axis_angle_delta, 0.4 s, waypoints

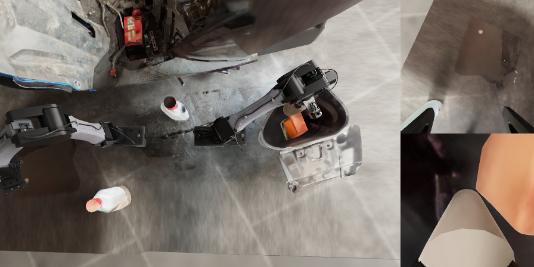R 183 -587 145, -13 -3 -99, -49 87 4, 52. L -164 560 442, -19 40 -90, 91 42 0, 84. Camera -122 -204 1362, 13 7 -99, 1 -100 -7

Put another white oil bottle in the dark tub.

right position: 0.2 0.2 0.0; rotation: 0.51 -0.86 -0.04 0.9; gripper: 9.2
left position: 0.0 0.0 0.0; rotation: 0.19 0.62 0.76 0.1; gripper: 8.5
